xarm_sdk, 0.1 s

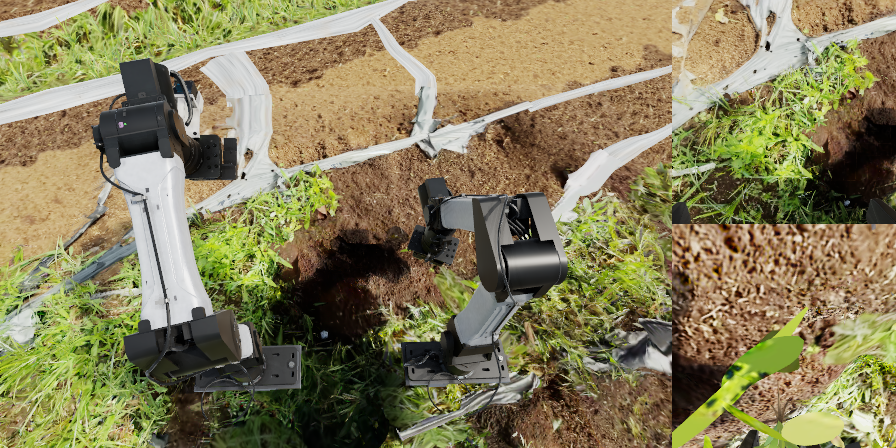R 249 -194 332, 7 -4 -100, -42 -91 0, 23. L 276 252 674, 49 -2 -87, -1 -100 1, 95. Camera -162 44 1237, 49 -2 -87, -3 -100 1
right.set_servo_cartesian([249.1, -194.1, 332.1, 179.8, -4.3, -24.8])
right.set_gripper_position(211)
left.set_servo_cartesian([276.4, 252.3, 673.8, 179.1, -29.2, 0.1])
left.set_gripper_position(850)

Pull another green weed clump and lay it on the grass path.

right.set_servo_cartesian([231.7, -226.5, 320.7, 179.8, -4.4, -30.6])
right.set_gripper_position(0)
left.set_servo_cartesian([276.4, 252.2, 673.8, 179.1, -29.3, 0.1])
